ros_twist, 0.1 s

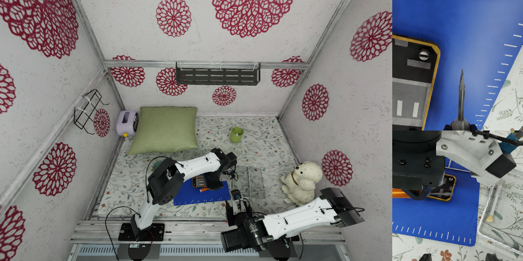R 98 -97 129, 83 17 -54, 25 -97 8, 42. L 189 -15 63, -10 7 -99, -95 -29 8, 13. Camera -132 71 868, 66 -1 -75, 0 -100 2

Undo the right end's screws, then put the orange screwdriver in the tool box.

right_twist: {linear: {x: 0.044, y: 0.073, z: -0.002}, angular: {x: -0.10, y: -0.09, z: -0.04}}
right_gripper: {position: 0.042}
left_twist: {linear: {x: 0.023, y: 0.004, z: 0.001}, angular: {x: -0.01, y: 0.27, z: 0.66}}
left_gripper: {position: 0.000}
